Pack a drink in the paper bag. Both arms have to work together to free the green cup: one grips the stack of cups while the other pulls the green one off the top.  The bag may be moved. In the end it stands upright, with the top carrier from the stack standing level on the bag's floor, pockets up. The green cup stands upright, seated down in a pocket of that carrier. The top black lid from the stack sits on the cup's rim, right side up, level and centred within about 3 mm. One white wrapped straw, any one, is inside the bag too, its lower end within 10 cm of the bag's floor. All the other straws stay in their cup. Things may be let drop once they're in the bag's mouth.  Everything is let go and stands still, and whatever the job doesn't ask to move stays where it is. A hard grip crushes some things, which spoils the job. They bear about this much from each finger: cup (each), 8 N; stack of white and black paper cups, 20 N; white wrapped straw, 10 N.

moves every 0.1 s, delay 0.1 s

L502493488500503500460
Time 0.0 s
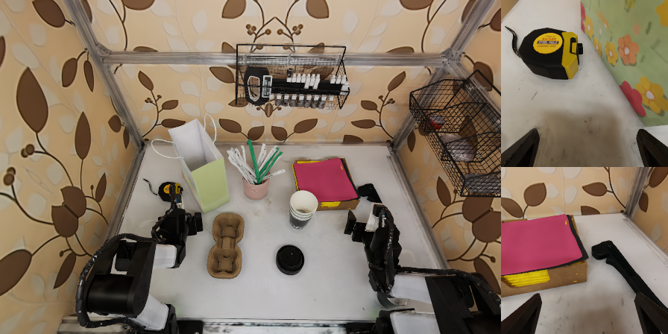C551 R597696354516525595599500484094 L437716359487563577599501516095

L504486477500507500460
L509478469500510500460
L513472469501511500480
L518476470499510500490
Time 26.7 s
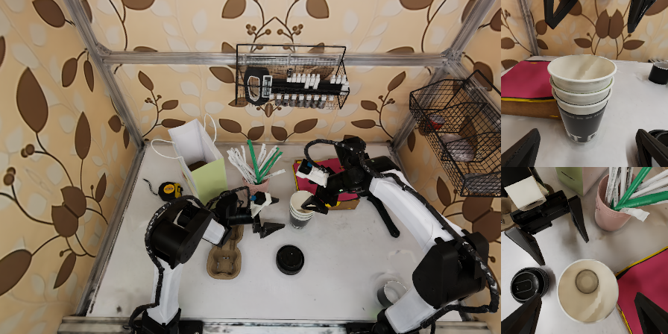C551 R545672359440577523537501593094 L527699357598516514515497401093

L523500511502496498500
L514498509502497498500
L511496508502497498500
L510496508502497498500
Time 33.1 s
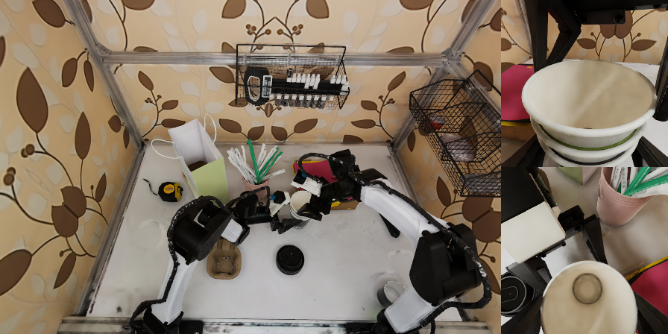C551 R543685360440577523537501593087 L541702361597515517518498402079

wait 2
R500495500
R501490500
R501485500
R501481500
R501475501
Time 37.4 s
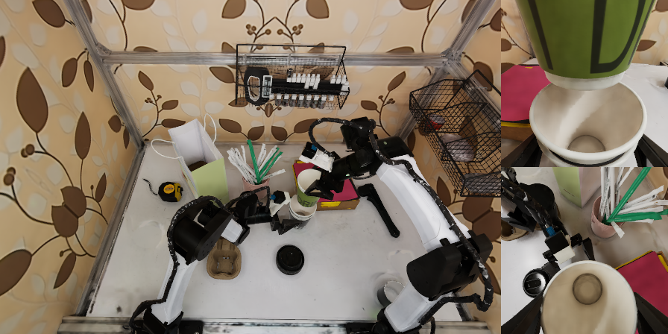C551 R546656359440576524538500593086 L541701361597514517518498402088

R529499466498512499500
R529515469497511498500 L488491499
R527526475496510497500 L477482498
R520528486496508497500 L477481498
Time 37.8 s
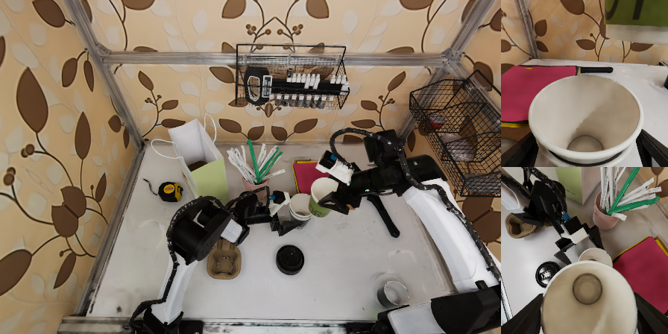C551 R554652347441574531546499589086 L540700360598514517517499401093

R518531489497506497500 L472479500500499501500
R518535490498505498500 L469486498498499502500
R519544487498505497500 L468492485495496509500
R518546486499504498500 L471492478495494514500
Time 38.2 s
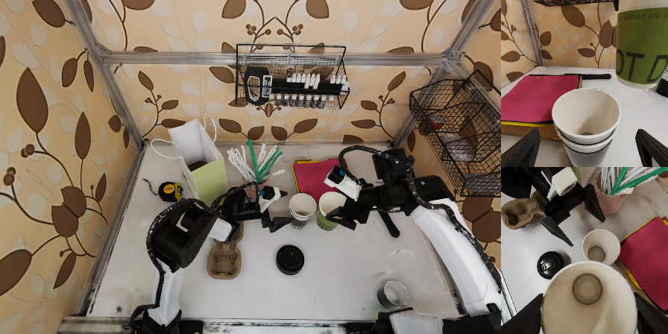C551 R560660341443576533551501586086 L531691359598512518518500402093

R514546489500504498500 L480496468494492518500
R514546491500505498500 L485503466493489521500
R510546494500506498500 L494520462489487525500
R508547495500508498500 L498531461487485528500
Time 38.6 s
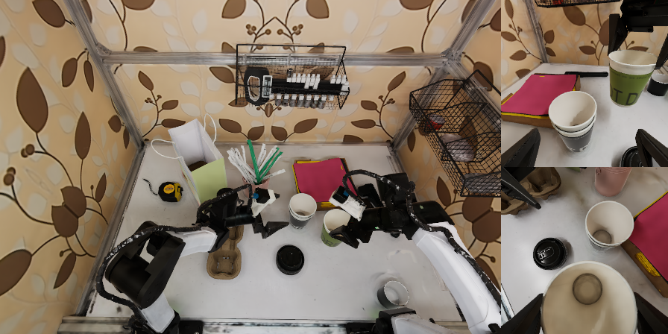C551 R564673334445576534555502583086 L525680348595522524524502403093

R506546499500508498500 L501540465486484529490
R505543503500508498500 L502545468486482530490
R504529507501506498500 L496543484488485525495
R504523507501505498500 L495542489489484523500
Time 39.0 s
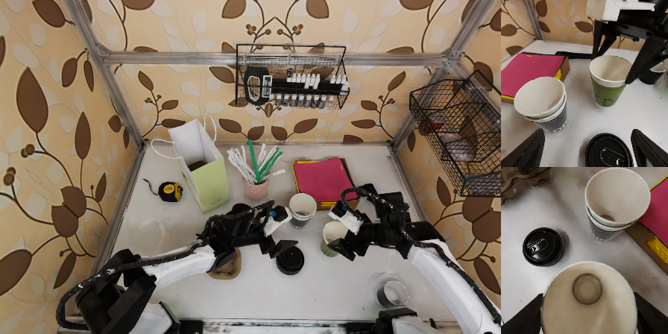C551 R565686332447576537560502580086 L530684333586542528531500405084

R503519506501503498500 L496534495492484519500
R503522503499503498500 L501526493494486516500
R503520501498502497500 L502517496496490512500
R503516501498502497500 L499517503496490510500
